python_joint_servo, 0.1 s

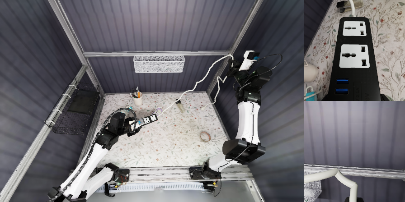R joints -22 95 111 -4 -30 6, 475 -409 558, 97 14 19, 15 -99 0, 6. L joints -26 56 58 -39 17 45, 251 129 266, 55 -60 -58, -83 -35 -44, 49. Camera -86 49 912, 63 -1 -78, -2 -100 -1
right.servo_j([-0.388, 1.661, 1.935, -0.065, -0.525, 0.102])
right.gripper.move(0.006)
left.servo_j([-0.451, 0.976, 1.006, -0.678, 0.297, 0.783])
left.gripper.move(0.049)

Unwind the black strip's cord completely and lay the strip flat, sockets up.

right.servo_j([-0.386, 1.677, 1.934, -0.058, -0.526, 0.105])
right.gripper.move(0.000)
left.servo_j([-0.447, 0.962, 1.005, -0.632, 0.228, 0.778])
left.gripper.move(0.038)
